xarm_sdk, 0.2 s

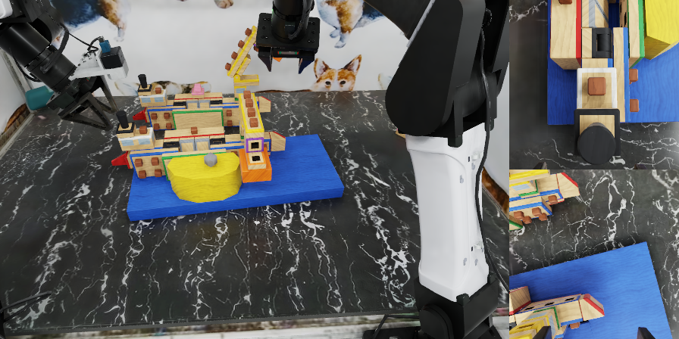R 426 -125 241, 45 -2 -89, -14 -99 -5, 51. L 387 212 166, 4 -53 -85, -100 -5 -1, 50. Camera -158 -35 505, 74 -4 -67, -6 -100 0
right.set_servo_cartesian([425.9, -125.2, 240.6, -176.7, -26.7, -9.8])
right.set_gripper_position(469)
left.set_servo_cartesian([386.6, 212.5, 166.3, -179.3, -32.0, -87.3])
left.set_gripper_position(462)

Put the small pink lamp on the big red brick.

right.set_servo_cartesian([449.1, -158.5, 249.9, -174.4, -30.9, -17.1])
right.set_gripper_position(482)
left.set_servo_cartesian([382.8, 224.1, 180.0, -180.5, -32.1, -86.3])
left.set_gripper_position(473)
